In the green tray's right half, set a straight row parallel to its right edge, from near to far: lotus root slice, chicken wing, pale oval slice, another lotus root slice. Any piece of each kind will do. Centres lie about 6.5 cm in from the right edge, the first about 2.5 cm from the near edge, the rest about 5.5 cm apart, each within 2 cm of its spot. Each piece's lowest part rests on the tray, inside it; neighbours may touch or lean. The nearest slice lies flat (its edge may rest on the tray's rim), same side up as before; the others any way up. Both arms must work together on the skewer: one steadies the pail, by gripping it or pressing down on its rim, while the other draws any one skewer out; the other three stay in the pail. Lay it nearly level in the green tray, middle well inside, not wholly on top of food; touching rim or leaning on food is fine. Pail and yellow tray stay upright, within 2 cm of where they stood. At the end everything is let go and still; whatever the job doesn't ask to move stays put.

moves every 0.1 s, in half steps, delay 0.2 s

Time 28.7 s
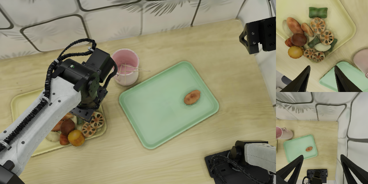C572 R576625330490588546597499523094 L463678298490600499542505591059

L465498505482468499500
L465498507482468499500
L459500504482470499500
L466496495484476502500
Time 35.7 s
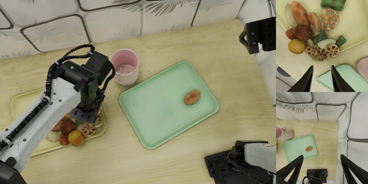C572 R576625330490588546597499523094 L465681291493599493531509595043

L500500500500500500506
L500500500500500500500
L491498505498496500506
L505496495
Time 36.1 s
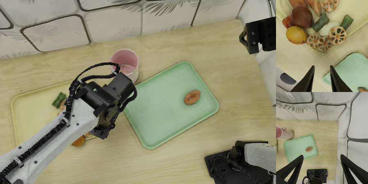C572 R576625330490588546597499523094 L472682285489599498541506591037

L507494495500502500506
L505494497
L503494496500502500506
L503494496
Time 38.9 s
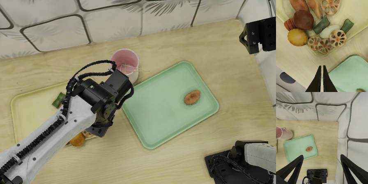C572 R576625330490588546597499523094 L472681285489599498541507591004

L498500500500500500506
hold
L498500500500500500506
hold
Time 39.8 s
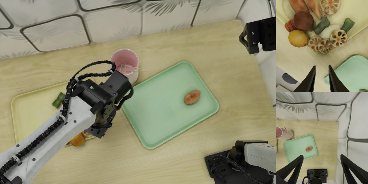C572 R576625330490588546597499523094 L471682284488599497546508589032

L485492532516556502505
L483494534516558502507
L482494538516558502505
L482492542516556502507
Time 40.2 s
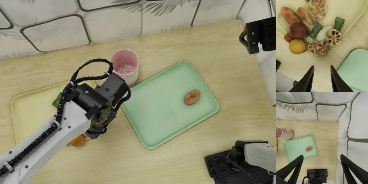C572 R576625330490588546597499523094 L470681285488599503566505575041

L484492542518556503505
L484492542518558501507
L484492542518558501505
L485490544518558501508
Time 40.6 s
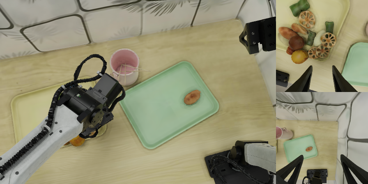C572 R576625330490588546597499523094 L467680287490599510584503554049

L488490543518556501505
L494492540516542500500
L494492538516540500505
L494490540516540498505
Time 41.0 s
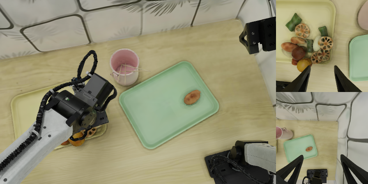C572 R576625330490588546597499523094 L464679289493598516596502529058

L493490535516536498500
L495490536516534498500
L499490536515534496500
L503492533513524496500
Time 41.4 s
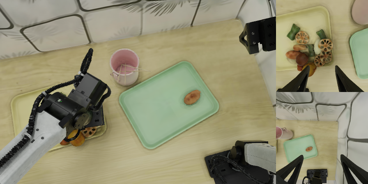C572 R576625330490588546597499523094 L462679290495598519599503511062

L506492529511516494500
L510494526509508493500
L511494524509504491500
L509494522509502491500
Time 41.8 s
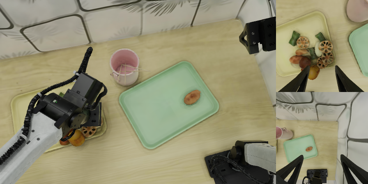C572 R576625330490588546597499523094 L461679291496597522600504500062

L509494522509502491500
L507494519507500493500
L508494513505500495500
L507498507
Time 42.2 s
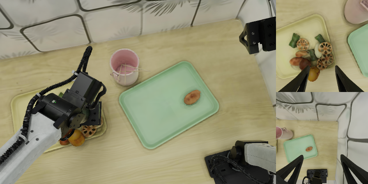C572 R576625330490588546597499523094 L461678293497597524600503498062

L505498505
hold
hold
hold
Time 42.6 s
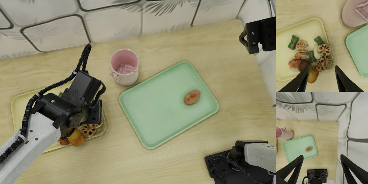C572 R576625330490588546597499523094 L462678294499597526600501498062

hold
L504520511498500500505
L511542520498498500505
L513558524
L509568522
L504554513
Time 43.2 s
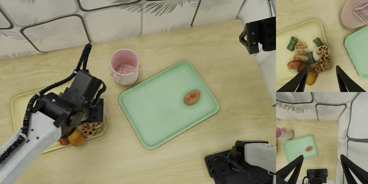C572 R576625330490588546597499523094 L463679296500596527600500498067

L501550508
L499548508
L497550504
L496550499493500503500
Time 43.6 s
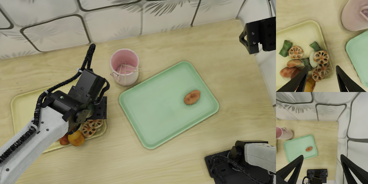C572 R576625330490588546597499523094 L464685299501596528600500499067

L496546499493500503500
L496544497493500503500
L494544497493500503500
L493542495493500503500
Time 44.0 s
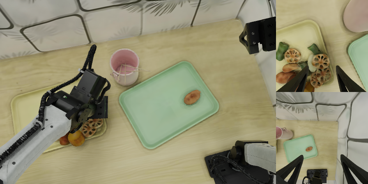C572 R576625330490588546597499523094 L464688300501596528600499499067

L493542495493500503500
L495542495493500505500
L495538493493500505500
L495534491493500505500
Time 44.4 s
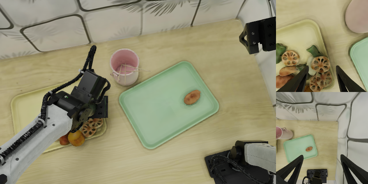C572 R576625330490588546597499523094 L464691301501596528600499499067

L493528491493500505500
L494528489493500505500
L494528489493500505500
L494528489493500505500
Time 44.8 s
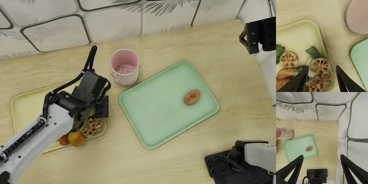C572 R576625330490588546597499523094 L464692302501596528600499499067

L494524489493500505495
L497514493495500503495
L498506498498502500492
L500502498500502500492
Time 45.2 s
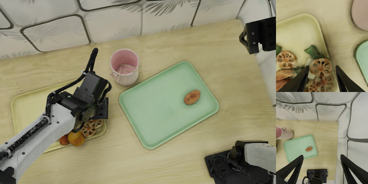C572 R576625330490588546597499523094 L464695300500597526600501499064

L500502498500500500492
L498502498498500500492
L499502496498500500492
L498502498498500500492
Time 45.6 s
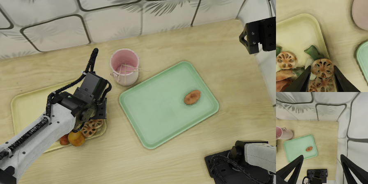C572 R576625330490588546597499523094 L464695301500597526600501499054

L498502498498500500495
L498502498498500500506
hold
hold
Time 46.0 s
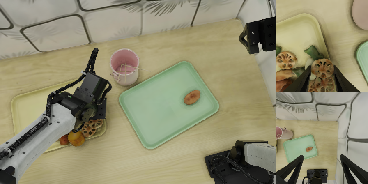C572 R576625330490588546597499523094 L464695301500597526600501499053

L498502498
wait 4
L498476498
L500452498
L503420496
L509390495506500499500
L528396478517498496500
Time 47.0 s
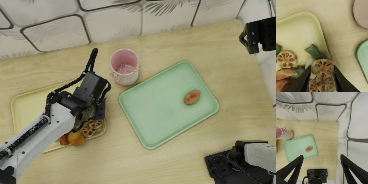C572 R576625330490588546597499523094 L463694300499597523600501499053

L541412454525498494500
L552434435529498492500
L556462436531496495500
L560474452535490495500
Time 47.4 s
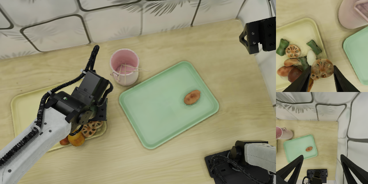C572 R576625330490588546597499523094 L468684295502596527600499497053

L571476472540488492500
L557470494538486490500
L563464511539486486500
L576462521541486486500
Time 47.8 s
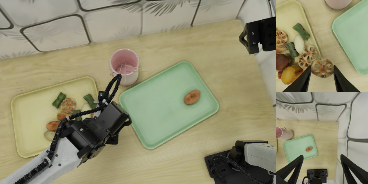C572 R576625330490588546597499523094 L477686282501595532600501493053

L592466520541490486500
L578472520534490489500
L581464539532490489500
L591454554532488487500
